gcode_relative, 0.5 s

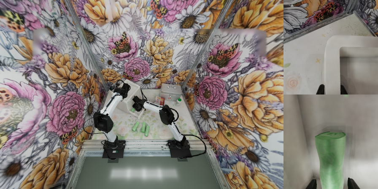R 369 127 63, 28 39 -88, -49 -73 -48, 42. L 388 306 261, 44 59 -68, 85 -51 11, 17. Camera -128 55 901, 65 -1 -76, -1 -100 1

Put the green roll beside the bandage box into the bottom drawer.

T1 G91 G1 X-20.0 Y-50.4 Z75.1 A-3.5 B-0.1 C0.0 S62.2
T2 G91 G1 X0.0 Y0.0 Z0.0 A0.0 B0.0 C0.0 S3.1
